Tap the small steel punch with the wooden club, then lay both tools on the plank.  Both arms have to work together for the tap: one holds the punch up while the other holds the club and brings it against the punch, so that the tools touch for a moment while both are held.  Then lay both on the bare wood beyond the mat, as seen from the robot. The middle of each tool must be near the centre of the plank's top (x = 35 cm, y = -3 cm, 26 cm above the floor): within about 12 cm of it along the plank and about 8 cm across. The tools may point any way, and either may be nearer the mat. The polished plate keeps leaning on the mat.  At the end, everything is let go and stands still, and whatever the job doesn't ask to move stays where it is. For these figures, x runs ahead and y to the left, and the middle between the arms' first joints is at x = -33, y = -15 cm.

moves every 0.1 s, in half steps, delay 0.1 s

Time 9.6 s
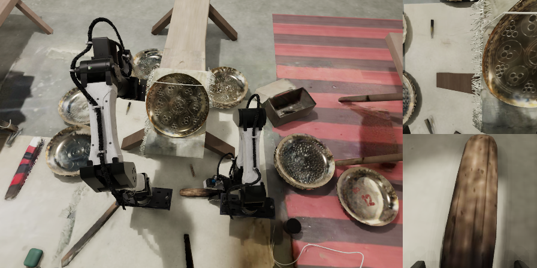C563 R513777314421561490492507599065 L441666374500589547599505490094

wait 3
R500500500499500501460
R500500500499500501460
R500500500500500500460
R500500500500500500468
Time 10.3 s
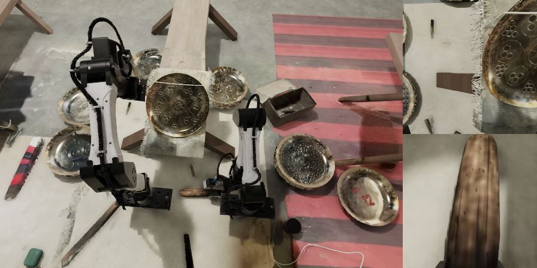C563 R513777313421560489492507599033 L441666374500589547599505490094

R500500500500500500468
R500500500500500500468
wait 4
R508486506499502499490 L500500500500500500460
R515472513499504496490 L500500500500500500460
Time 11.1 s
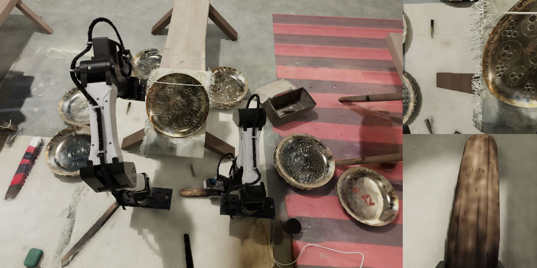C563 R513777313421560489492507599033 L441666374500589547599505490085

R532456528497510491490 L500500500500500500470
R545446540498514489490 L500500500500500500491
R556442530492514486490
R557442517483512485490
